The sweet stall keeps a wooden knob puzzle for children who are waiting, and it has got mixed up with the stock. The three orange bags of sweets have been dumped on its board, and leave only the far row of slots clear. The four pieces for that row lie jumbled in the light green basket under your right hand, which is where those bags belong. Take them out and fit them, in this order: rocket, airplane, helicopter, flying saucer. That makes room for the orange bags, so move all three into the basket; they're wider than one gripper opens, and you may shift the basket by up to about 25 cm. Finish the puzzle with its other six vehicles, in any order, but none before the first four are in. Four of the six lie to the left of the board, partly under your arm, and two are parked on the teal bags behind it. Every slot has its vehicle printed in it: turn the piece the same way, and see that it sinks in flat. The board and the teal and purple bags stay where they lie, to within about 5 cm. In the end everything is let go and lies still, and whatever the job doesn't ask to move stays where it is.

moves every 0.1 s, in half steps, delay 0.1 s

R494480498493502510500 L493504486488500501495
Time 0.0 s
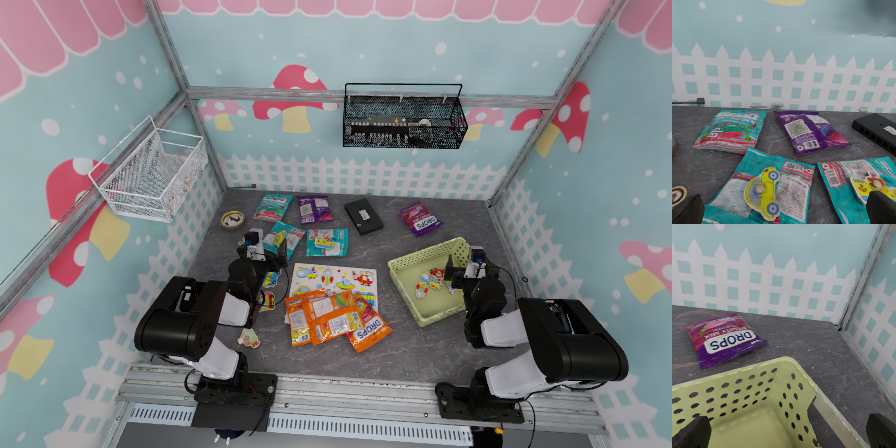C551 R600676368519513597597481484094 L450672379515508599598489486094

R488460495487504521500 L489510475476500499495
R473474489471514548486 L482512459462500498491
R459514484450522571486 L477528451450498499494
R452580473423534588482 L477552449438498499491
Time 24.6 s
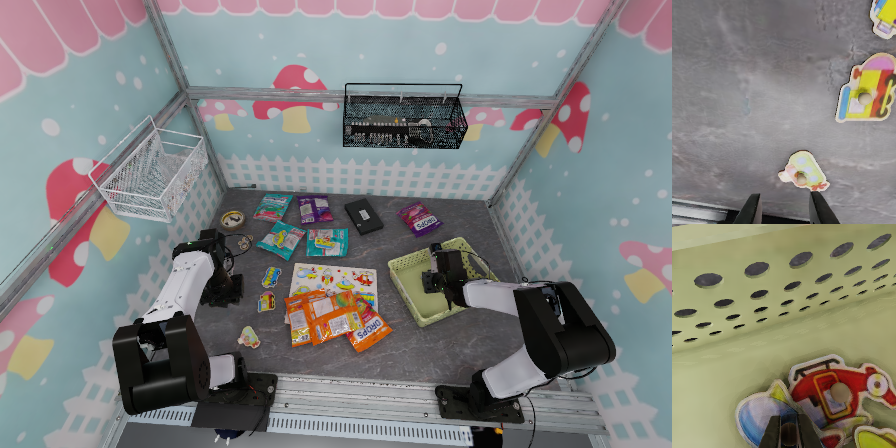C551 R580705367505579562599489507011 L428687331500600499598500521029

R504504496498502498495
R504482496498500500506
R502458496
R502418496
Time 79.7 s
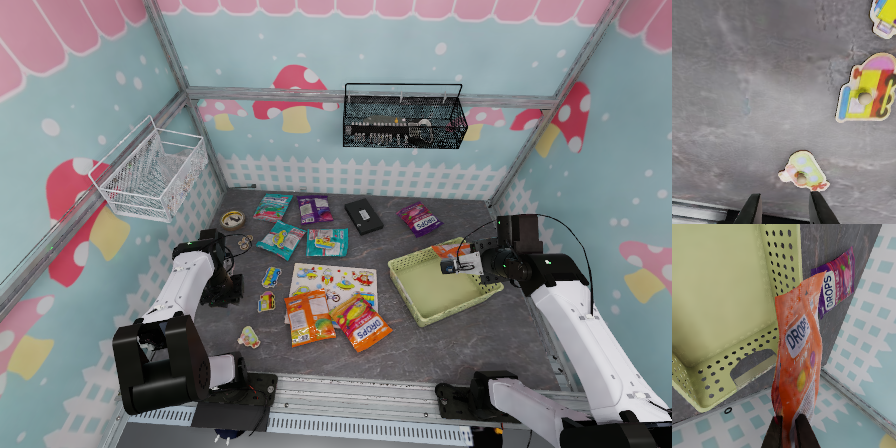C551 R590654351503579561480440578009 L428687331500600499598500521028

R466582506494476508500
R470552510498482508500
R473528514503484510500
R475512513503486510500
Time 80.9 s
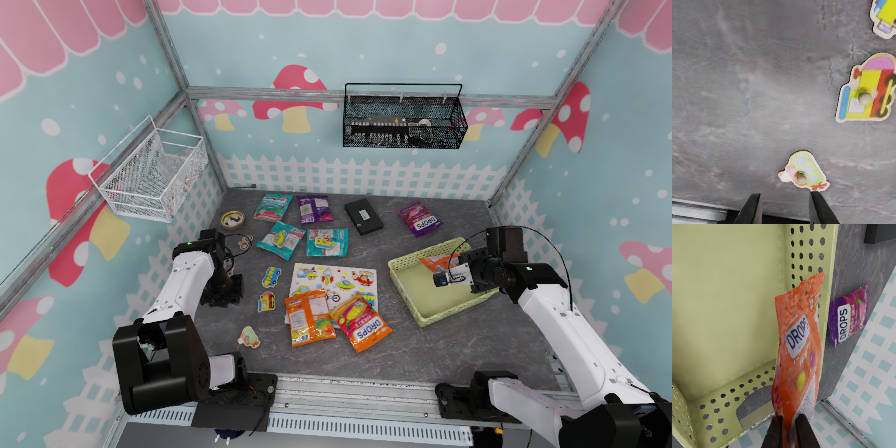C551 R586665352494581559474442577009 L428687331500600499598500521028

hold
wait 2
R500520498
R502538496
R502562496
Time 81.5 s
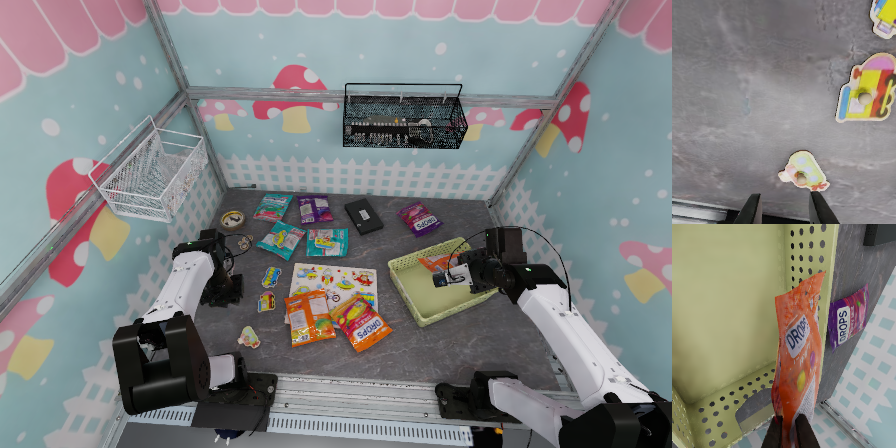C551 R585667352493581558474442577009 L428687331500600499598500521028

R502568500
R500570506
R501570512508500500500
R501556518508500500500
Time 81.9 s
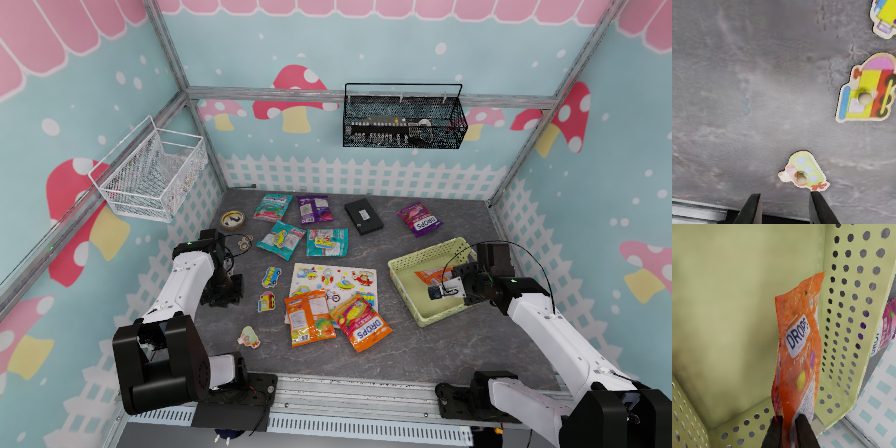C551 R585681349493583555473445579009 L428687331500600499598500521028

R501540520510500499500
R501512522512500499500
R501500516510500499500
R501496510
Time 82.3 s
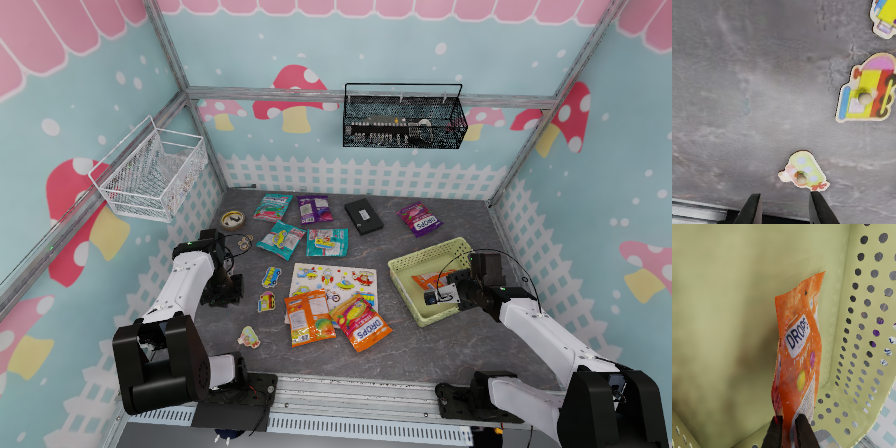C551 R585689350493582557473443578009 L428687331500600499598500521028

R500496506
R502498504
hold
hold
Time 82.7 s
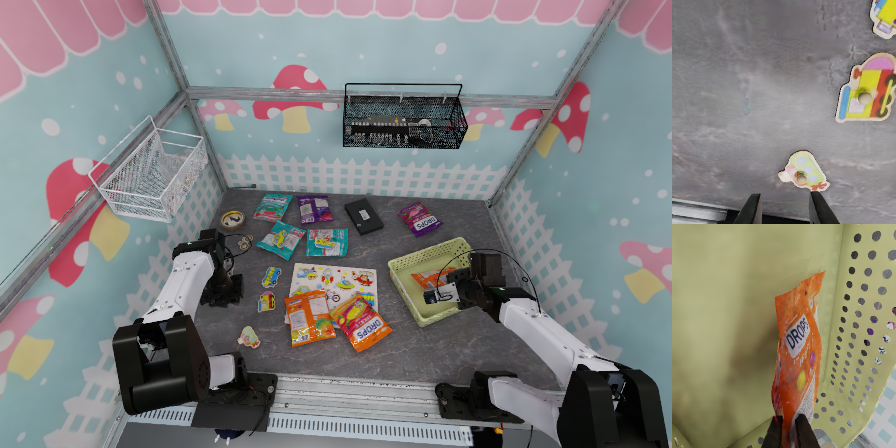C551 R585688351493581558473442577009 L428687331500600499598500521028

hold
hold
R500498500500502500514
R502494500500502500513
R502494498500502500531
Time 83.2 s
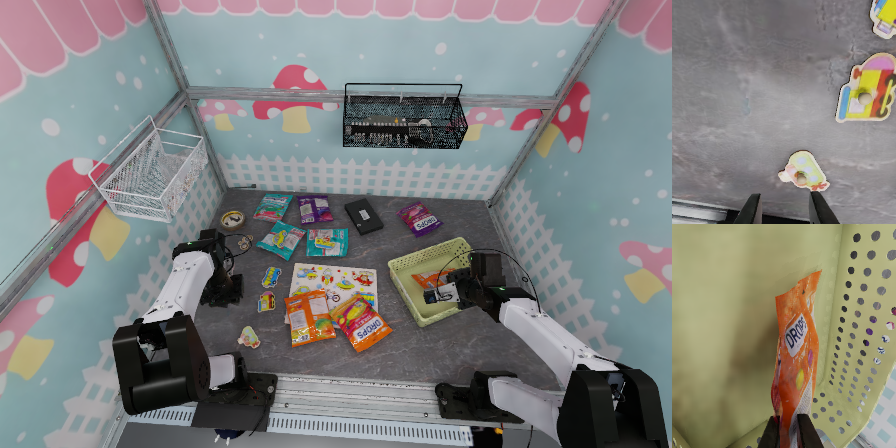C551 R585688352493581559473442577021 L428687331500600499598500521028

R502492498498502500522
R502492498498502500513
R502490498
R500460496
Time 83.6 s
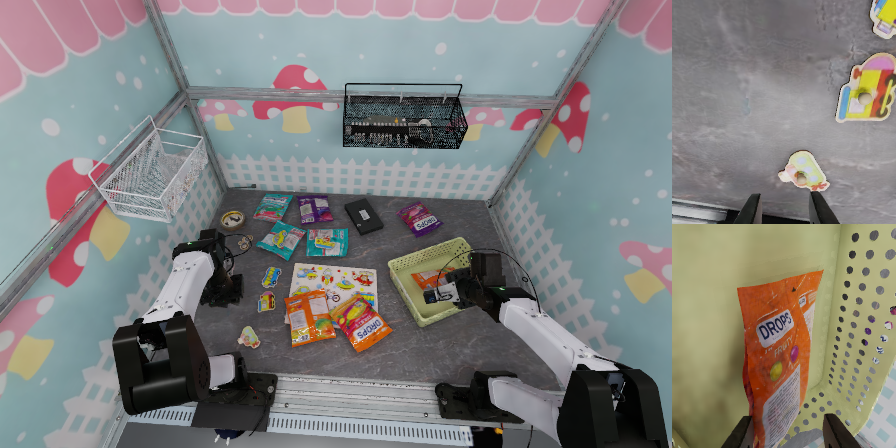C551 R585688352493581559473442577043 L428687331500600499598500521028

R500432496
R475394477506500504511
R449382453508498508511
R415420411509496512525
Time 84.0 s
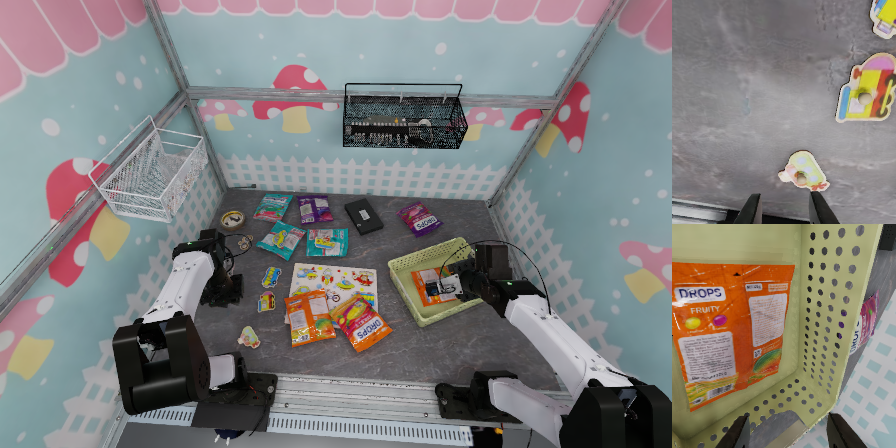C551 R583676353491576564472436572050 L428687331500600499598500521028

R400458389509498516519
R393496378511502517524
R401520381511510517514
R414530395515518517515
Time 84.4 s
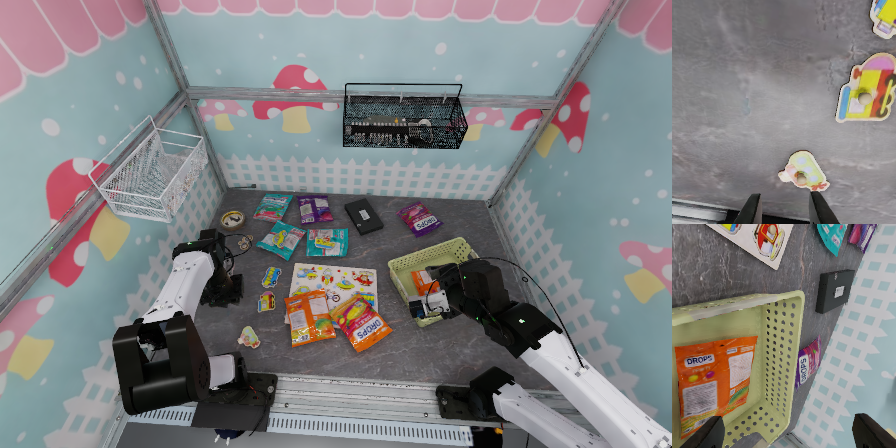C551 R560664336472565571468424557081 L428687331500600499598500521028

R423526410523526517507
R428530424529532518505
R424524434535534524500
R427526448538534530500
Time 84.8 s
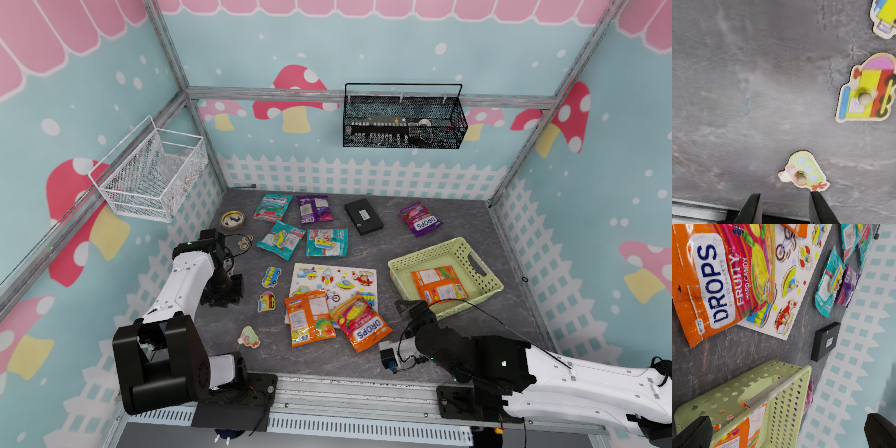C551 R537672313463558573467419548092 L428687331500600499598500521028

R429526454540530536500
R455532479532526536500
R476534493524522535500
R494532508516520529500
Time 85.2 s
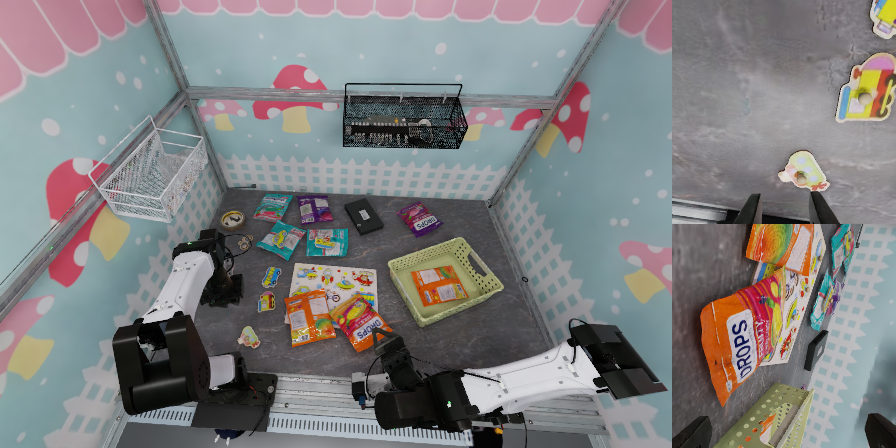C551 R527682305464547581472412539092 L428687331500600499598500521028

R501532512511516521500
R503516510509510516500
R504500508507508512500
R506488508509508510500
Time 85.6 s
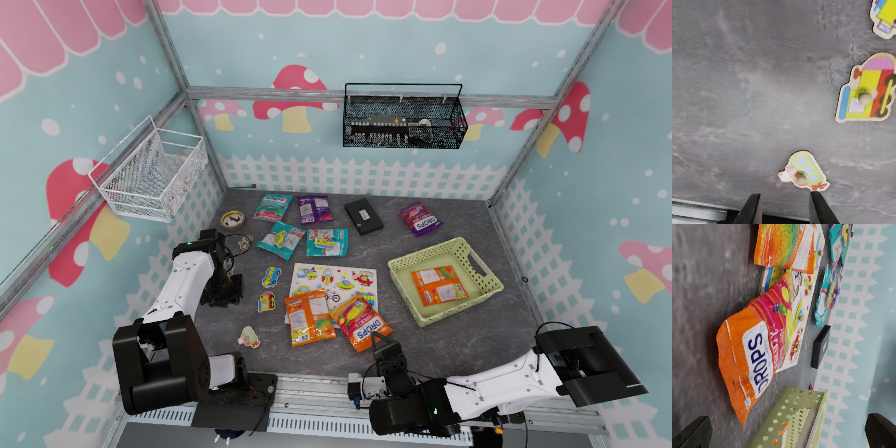C551 R526688306465542584481409538092 L428687331500600499598500521028

R508490508508508506500
R510490507508506504500
R510492507508506502500
R510494505506504500500
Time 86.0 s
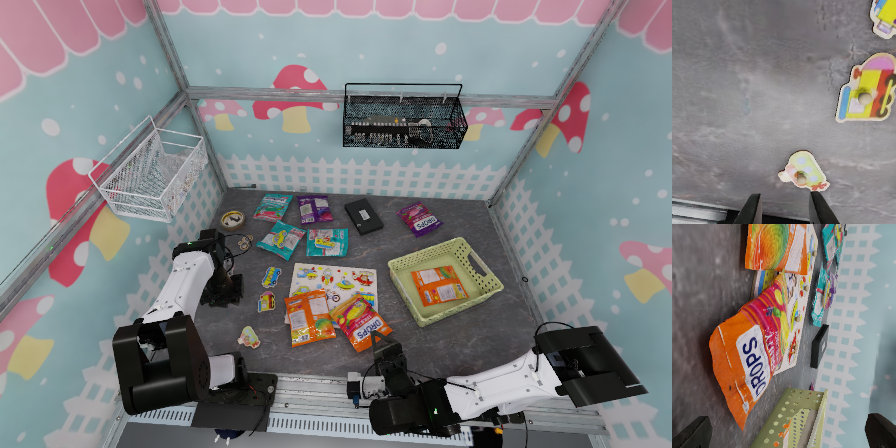C551 R526687306465540584485408537092 L428687331500600499598500521028

R510498505506504500500
R508500504
R506502502
R504502500
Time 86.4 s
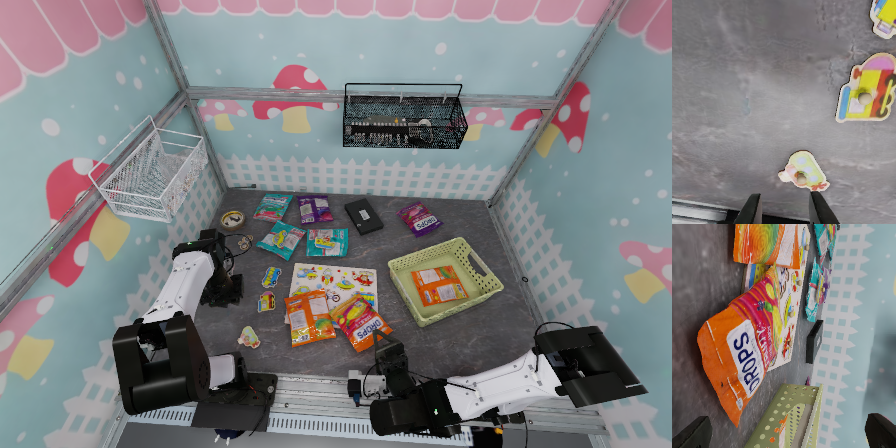C551 R526686307466537586487407535092 L428687331500600499598500521028

R502504500
hold
hold
hold
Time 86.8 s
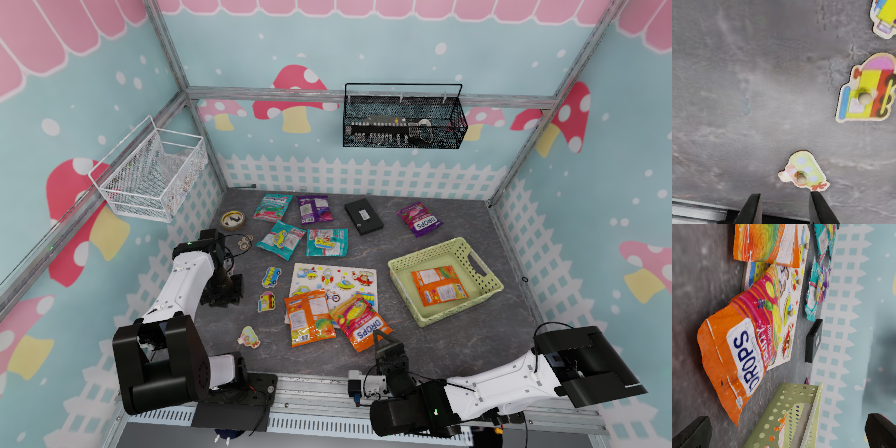C551 R527686307466537586486407534092 L428687331500600499598500521028

hold
R496518502
R490534505
R486546505
R480546505
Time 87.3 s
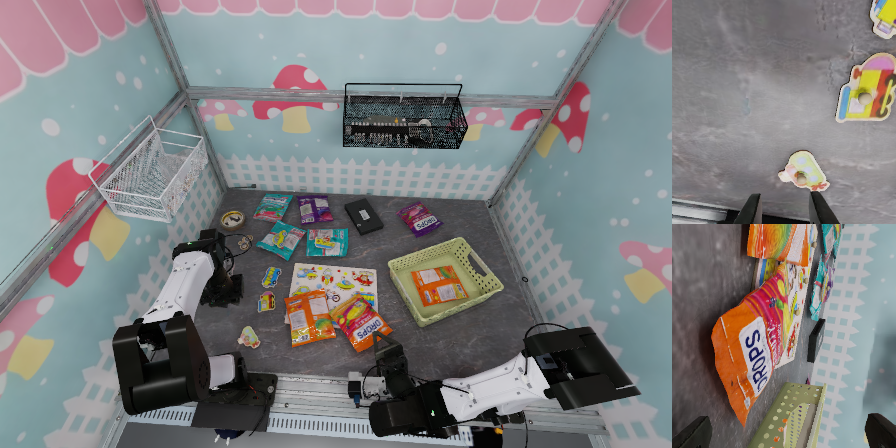C551 R527690307467538587483407534092 L428687331500600499598500521028

R478534503496500508500
R478522501497500510500
R480506499495500510500
R484500501496498508500
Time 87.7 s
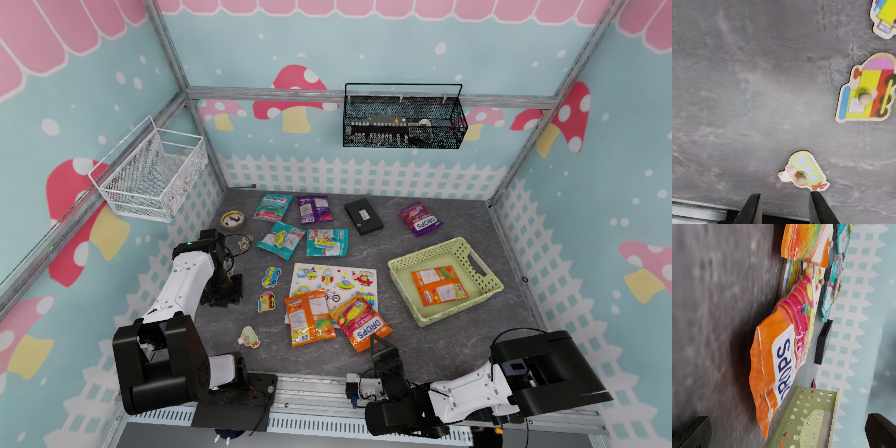C551 R526697308468537587482407533092 L428687331500600499598500521028

R484498509496498506500
R483498515496498506500
R479500525496498504500
R474500530496496502500
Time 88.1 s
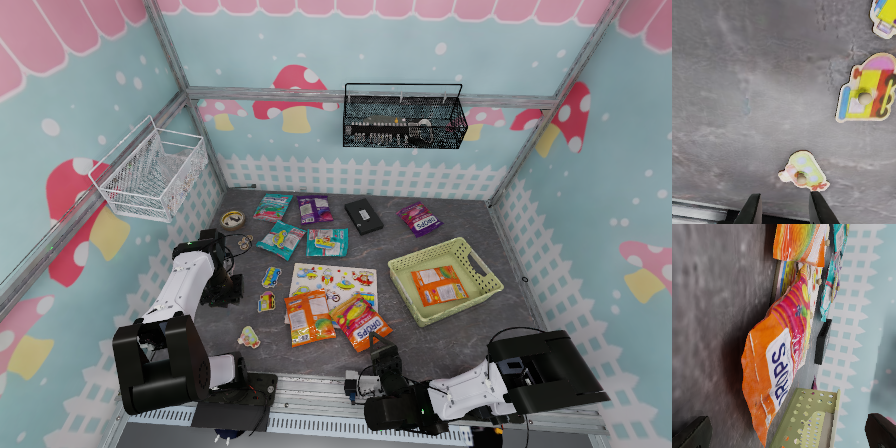C551 R526696310468537588484407533092 L428687331500600499598500521028

R470500534496496502500
R466498536496494504500
R466498530496492504500
R465496524496490504500
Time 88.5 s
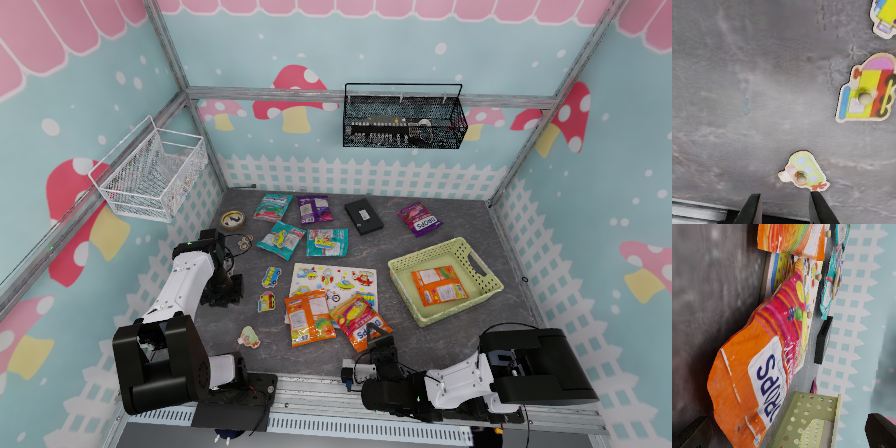C551 R524697317471537588484407534092 L428687331500600499598500521028

R471496512496490506500
R474496503496490506500
R478496497496492506500
R482498497496494504500
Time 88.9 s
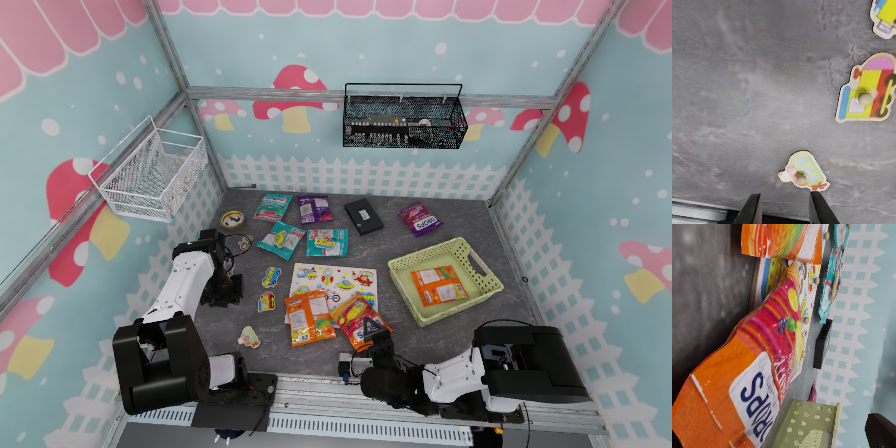C551 R523697319470537588484407534092 L428687331500600499598500521028

R486498499496494504494
R486498499496494504494
R486498499496496504488
R490498499498496504488
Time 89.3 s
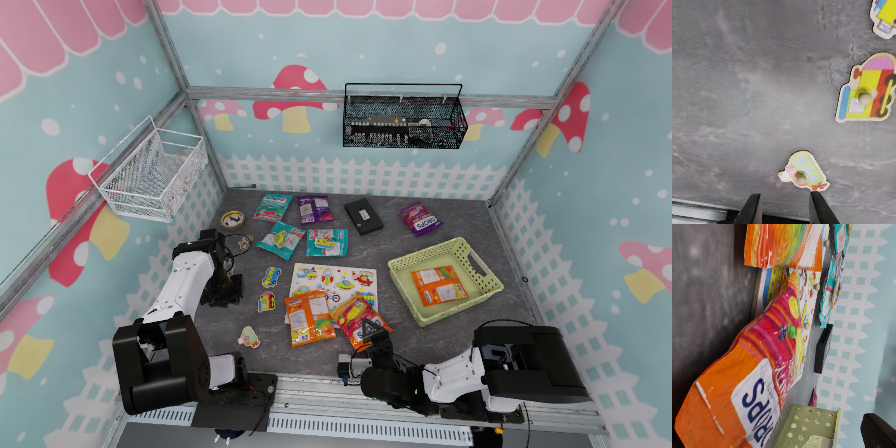C551 R521697318468538587484408535085 L428687331500600499598500521028

R494498498500498502488
R496496500500500502488
R500498502500502502488
R500498502500502500488
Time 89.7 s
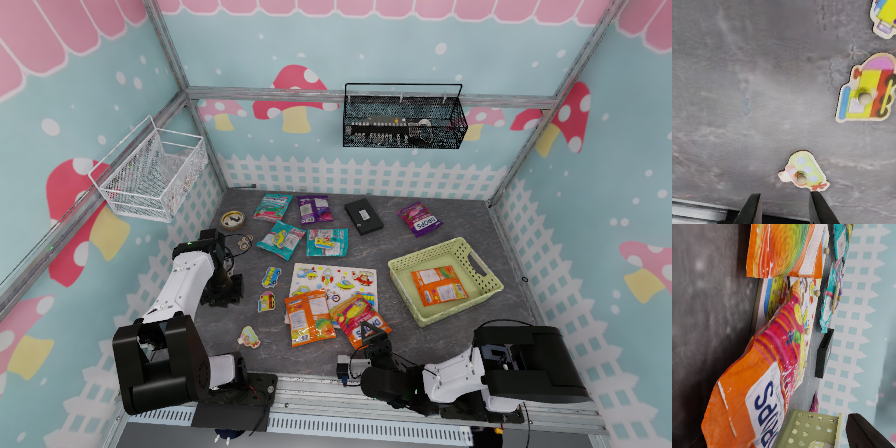C551 R520697318466539586484408535068 L428687331500600499598500521028

R500498502500502500488
R500498502500502502488
R500498502500502502488
R500498500500502502488
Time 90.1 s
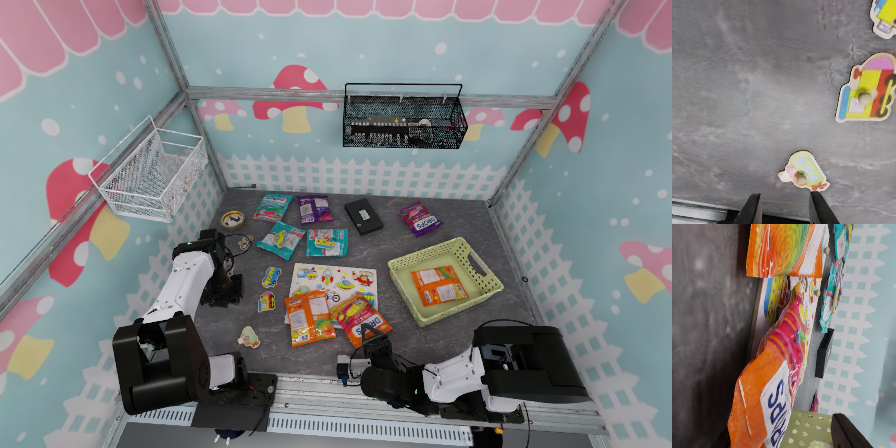C551 R520697318466539586484408535050 L428687331500600499598500521028

R500498500500502500488
R500498500500500500488
R498496502502500502488
R498496500502500502488
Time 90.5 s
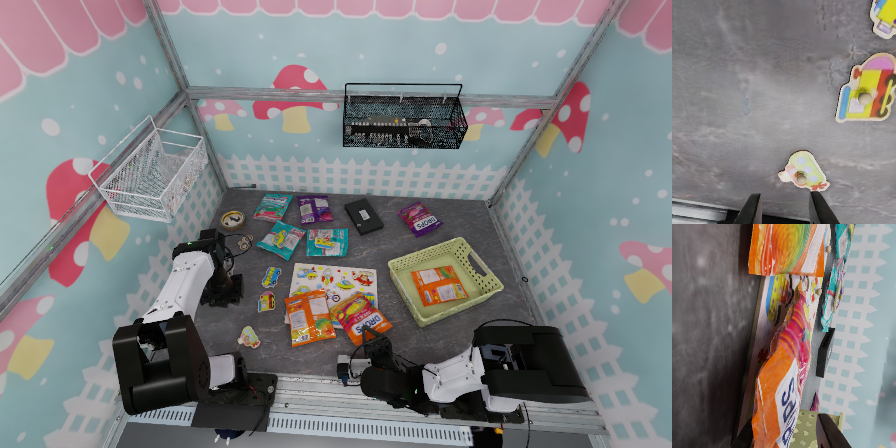C551 R521697318467539586484408536033 L428687331500600499598500521028

R498496500502500502488
R498496500502500502488
R500496502502502502488
R500498502502502500490
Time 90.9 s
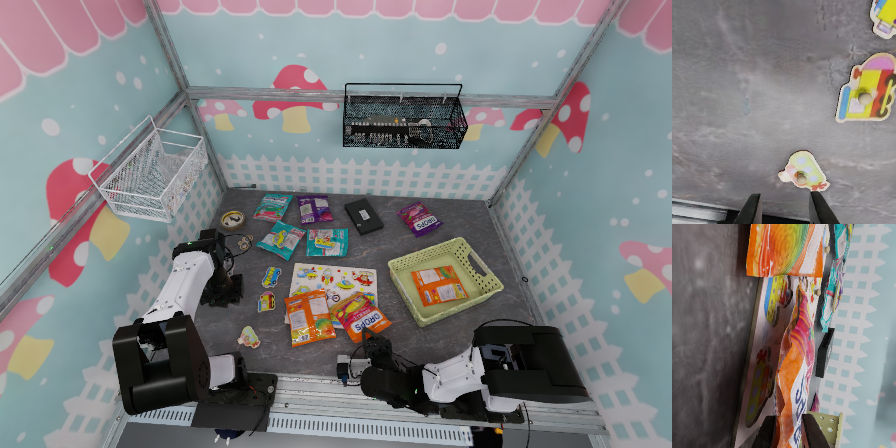C551 R520697318466539586485408536013 L428687331500600499598500521028

R500498502500500500492
R500498502500500500494
R500498500500500500494
R500498500500500500495
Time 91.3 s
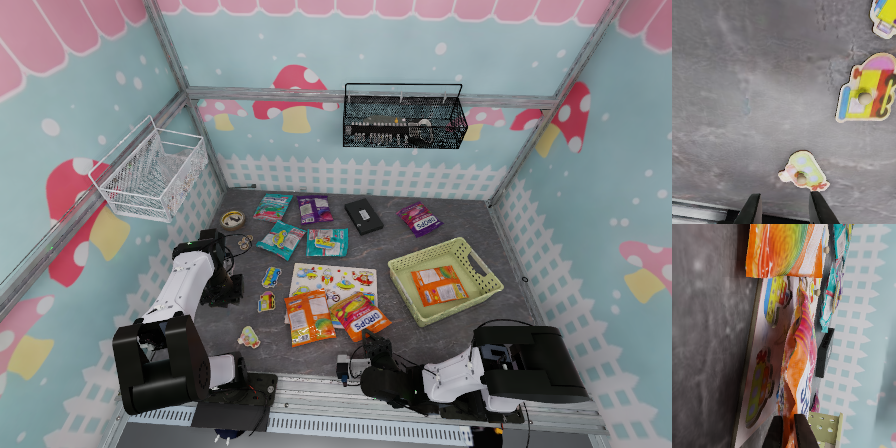C551 R520697318466539586485408536008 L428687331500600499598500521028

R500498500500500500495
R500498500500500500495
R500498500500500500504
R500486500
R500474500
R500458500
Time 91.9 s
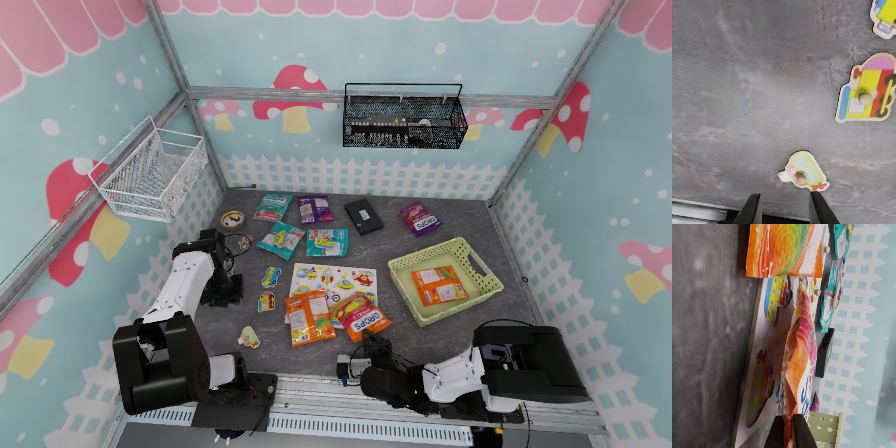C551 R521696318467539586484408536007 L428687331500600499598500521028

R498446500
R500452500
R504464500
R508484500500500492500
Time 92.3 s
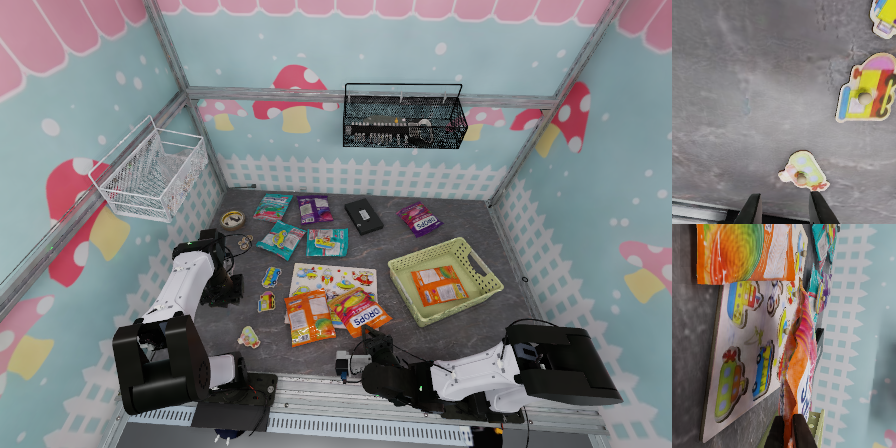C551 R519688318465537586488407535007 L428687331500600499598500521028

R508496500500500492500
R504498500
hold
R498494500
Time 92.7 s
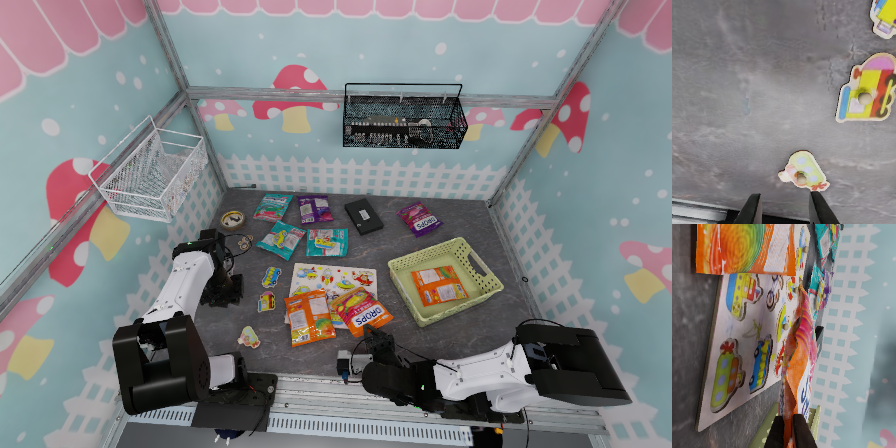C551 R521688318467539586484408536007 L428687331500600499598500521028

R496492500
R496492500
R498494500
hold
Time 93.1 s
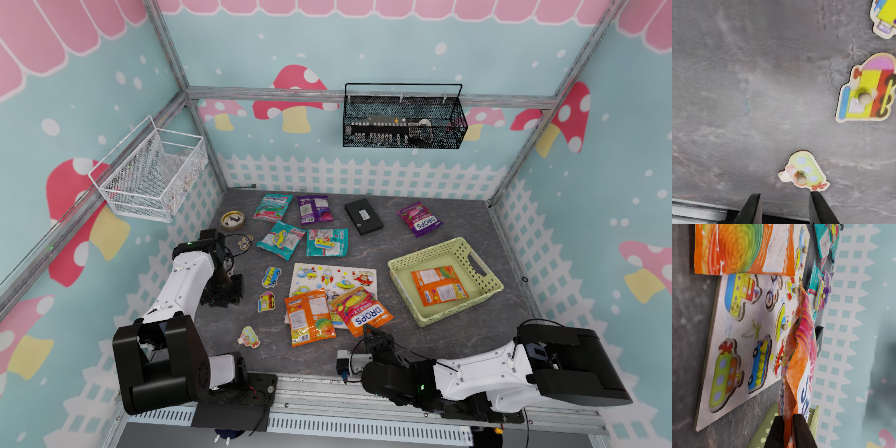C551 R520687318466539586484408536007 L428687331500600499598500521028

hold
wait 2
R500470500
R500438500
R500392500
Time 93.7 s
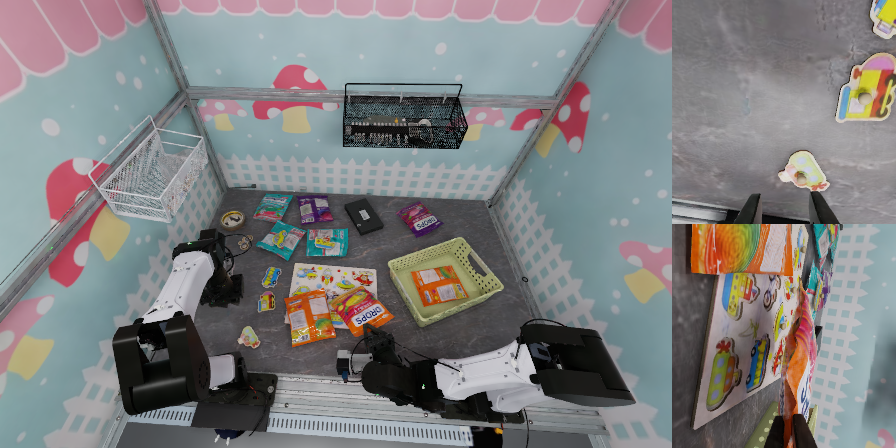C551 R520685318466539586484408536007 L428687331500600499598500521028

R502366500
R525370511492508492500
R549386521481516487500
R586446541461534486500
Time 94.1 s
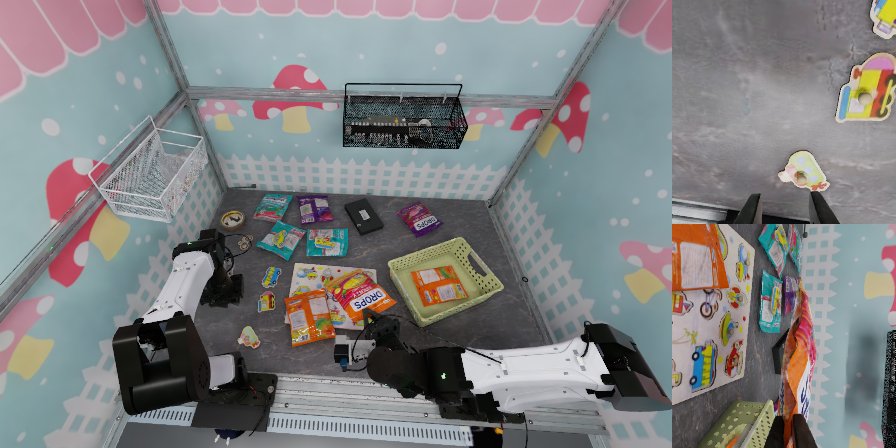C551 R519656320466536587495407537007 L428687331500600499598500521028

R613498554445548489500
R627542557437560489500
R631558551435564492500
R621558547442570495500
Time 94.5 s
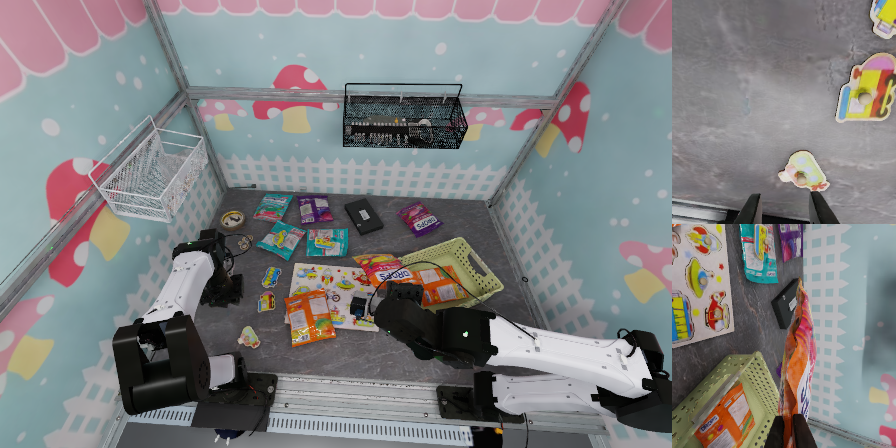C551 R537651333493555583510418556007 L428687331500600499598500521028

R619550545448574499500
R615544546458578498500
R613536546464580496500
R613532546474582493500
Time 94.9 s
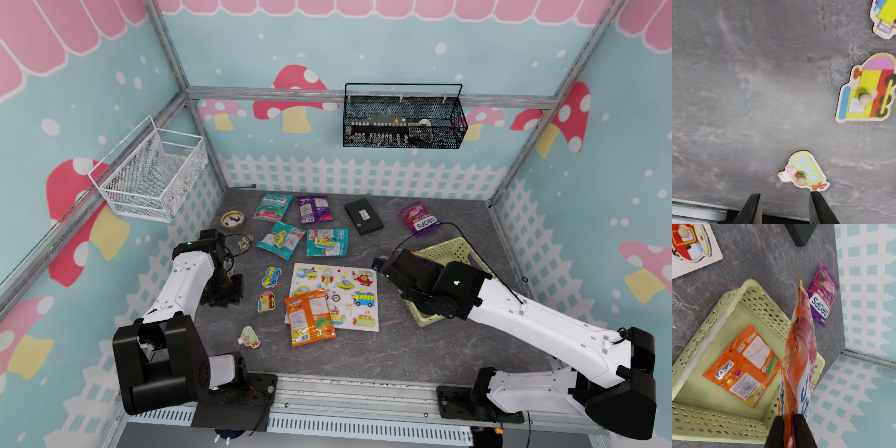C551 R554654343521569569532428561007 L428687331500600499598500521028

R613530546481584489500
R615526546491584482500
R617522548499584476500
R594526533503566476500
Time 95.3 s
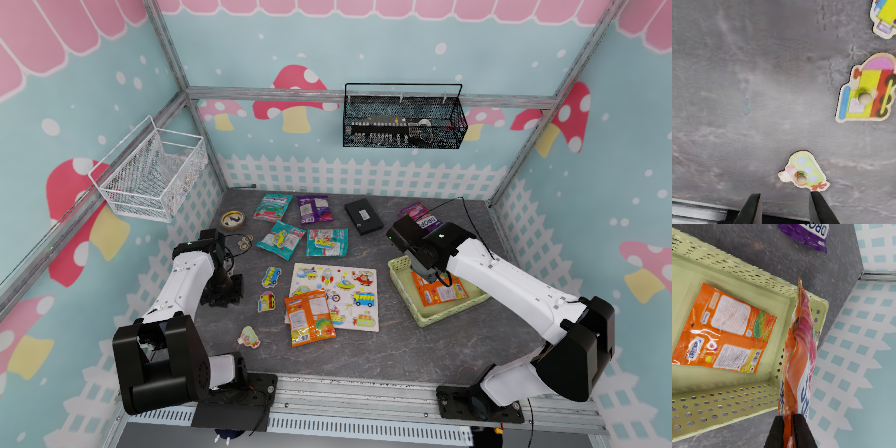C551 R570657355550572548555431547007 L428687331500600499598500521028

R571530518505546478500
R542522498501526482500
R522514493499512486500
R517512489495508486500
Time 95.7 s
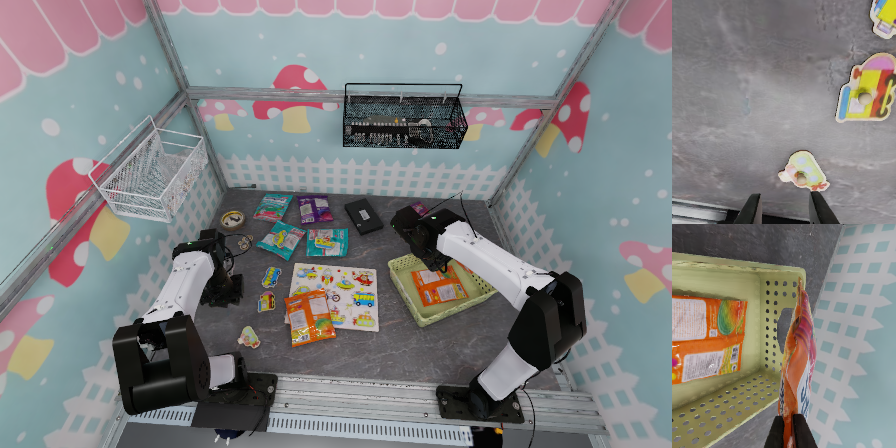C551 R580660360564567538561426529007 L428687331500600499598500521028

R515510487493504486500
R515512487491504486500
R513512487489502489500
R511512487489502489500
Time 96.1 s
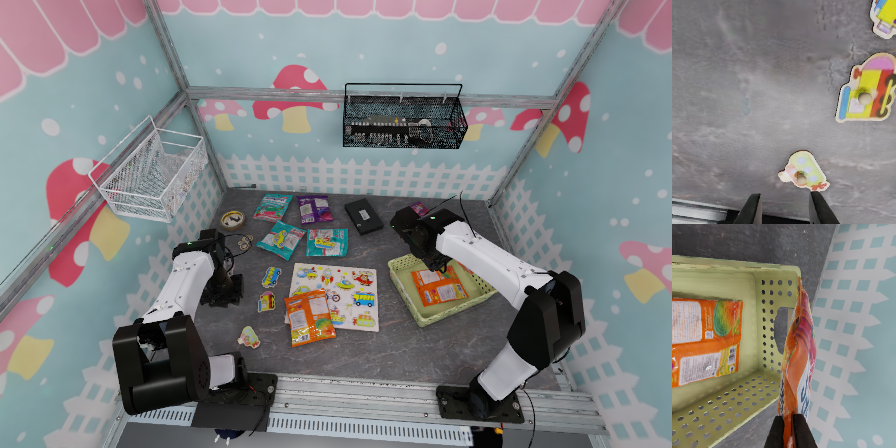C551 R580660360565566537560425527007 L428687331500600499598500521028

R509510489492500492500
R508506492496500494500
R504504494
hold
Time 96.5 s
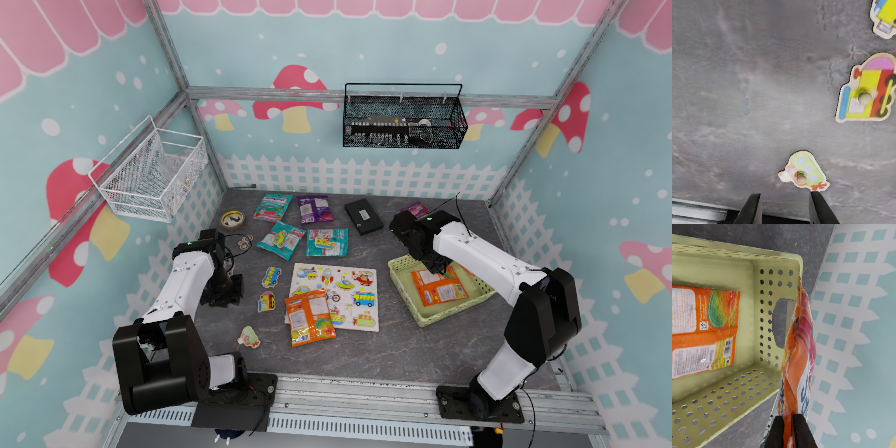C551 R582661359568565535557424530007 L428687331500600499598500521028

hold
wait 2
R498520502500510502500
R498540504500518502500
R498566504500520502500
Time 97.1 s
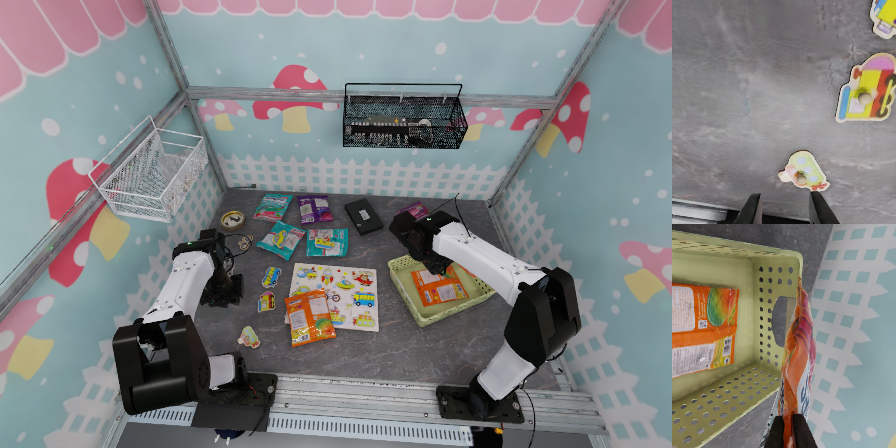C551 R582662359569564533557423529007 L428687331500600499598500521028

R498582504500518502500
R498592502502512504500
R496598504504508506500
R494586508506504508500
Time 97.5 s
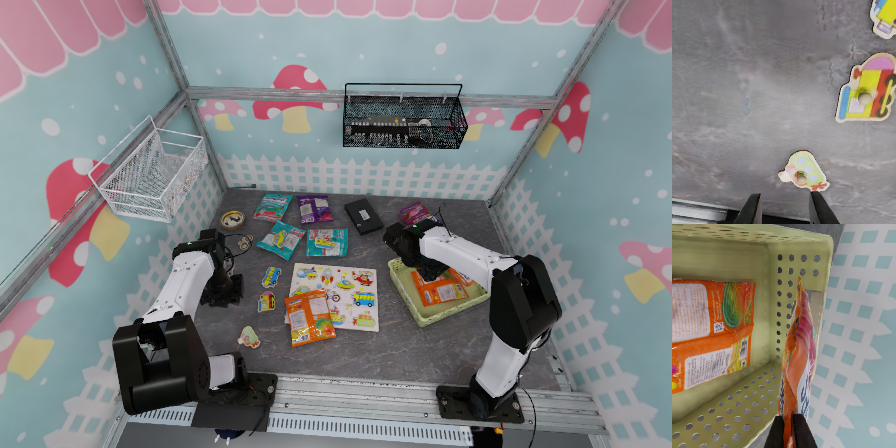C551 R582675358573563527557422527007 L428687331500600499598500521028

R491572513508504508500
R489544515508502508500
R491526515506502508500
R494512508504502506500
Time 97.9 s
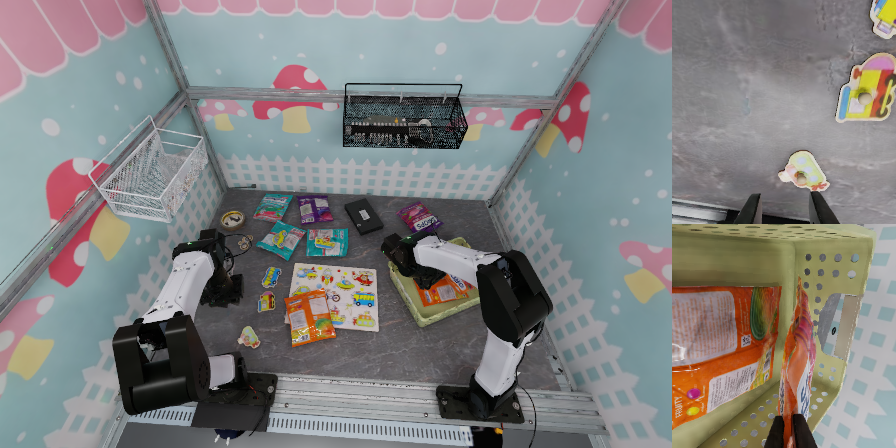C551 R582684358573563527558422525007 L428687331500600499598500521028

R496508506502502506500
R498508502
R498508502
R498508500
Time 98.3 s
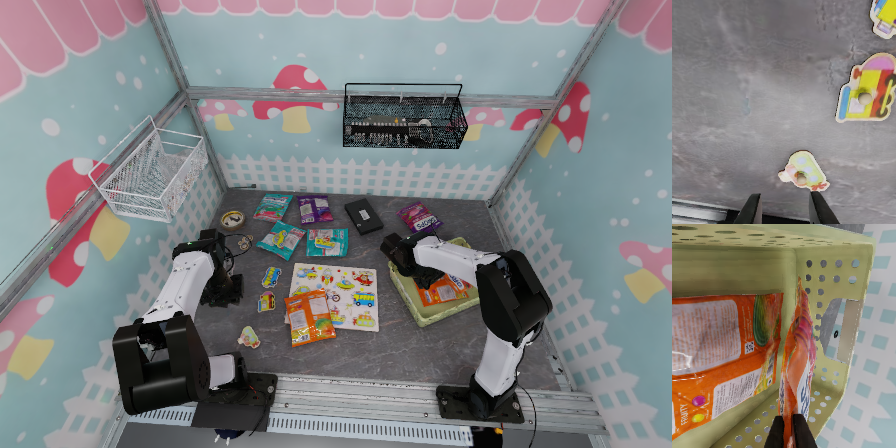C551 R582685359572563528559423524007 L428687331500600499598500521028

R498506500
R498506498
R498506498
R500504498
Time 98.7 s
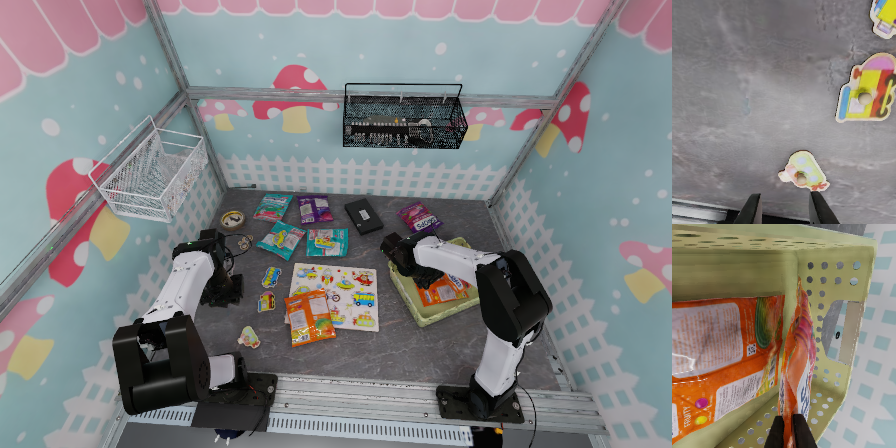C551 R582685359571564528560423523007 L428687331500600499598500521028

hold
hold
hold
hold
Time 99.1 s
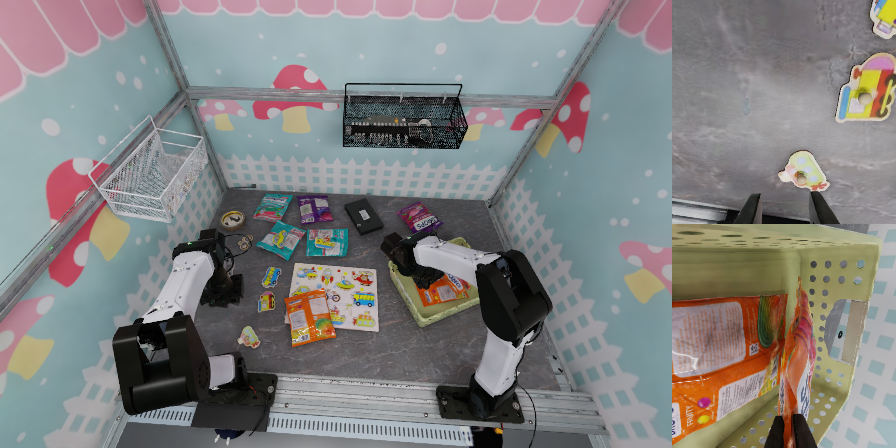C551 R581686359571565528560424523007 L428687331500600499598500521028

R492506498500500498515
R486510497500500498515
R480506493500500500533
R475498491500500500523
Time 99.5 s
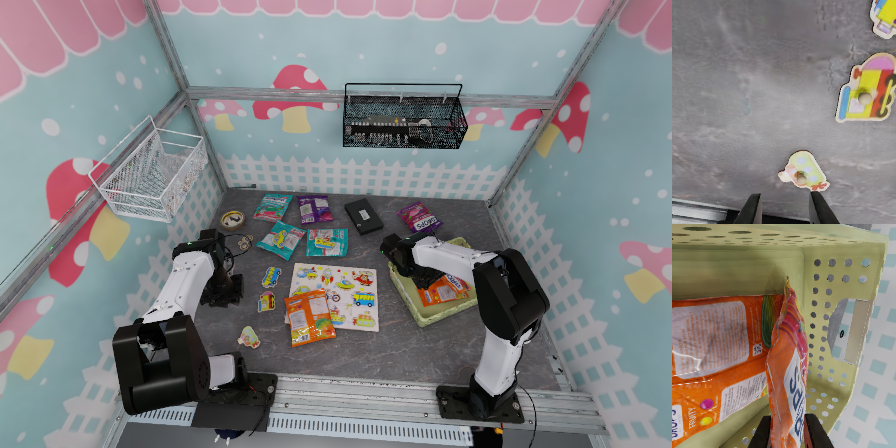C551 R581687359572564527560424524025 L428687331500600499598500521028

R471490490502500500513
R471486492
R478460495
R486432497
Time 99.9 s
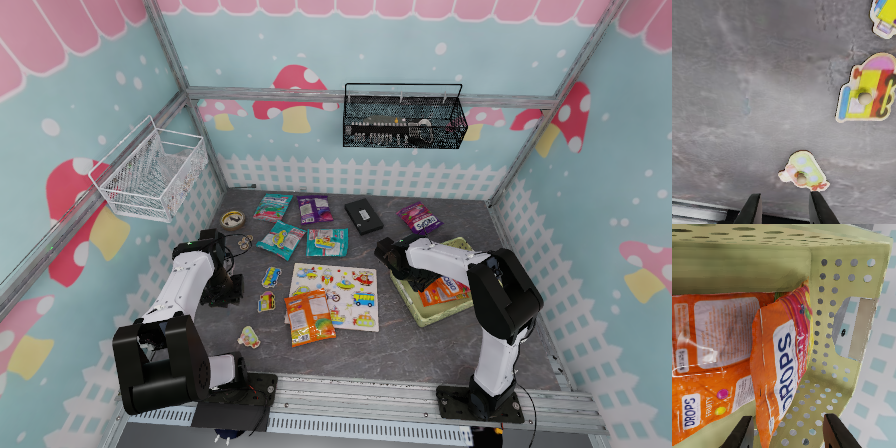C551 R578687357572564527559423525043 L428687331500600499598500521028

R486394495498498506500
R481362487496492508500
R464382470491478517505
R451416455483464521505
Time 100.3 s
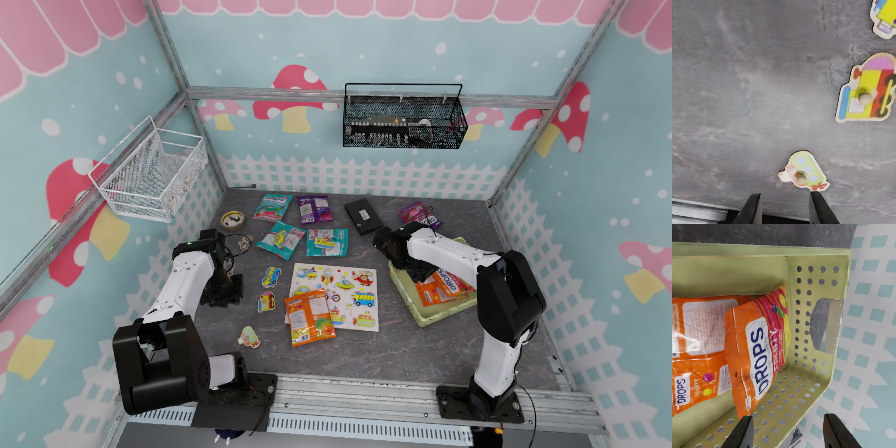C551 R575674359570565529560424524044 L428687331500600499598500521028

R449466447477458519506
R447498451475456519500
R448516457479458519500
R442518465483458523500
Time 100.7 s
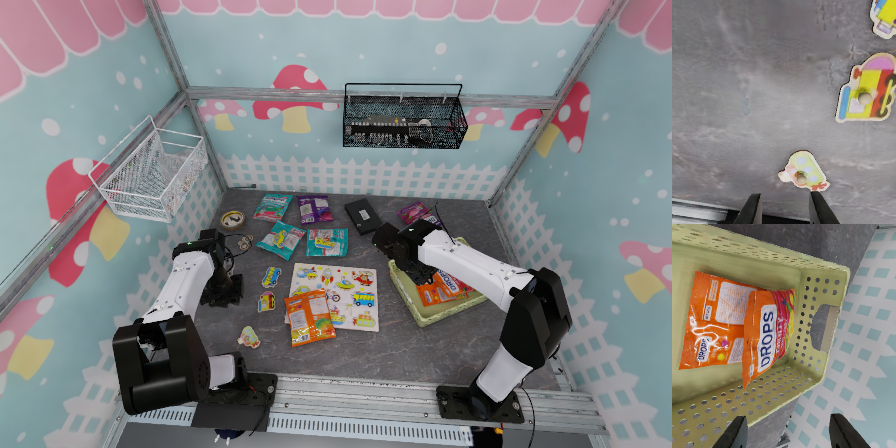C551 R569667352559573536560431542050 L428687331500600499598500521028

R436512470489456525505
R434510472493456526505
R434510472495454524506
R432510474497454524500
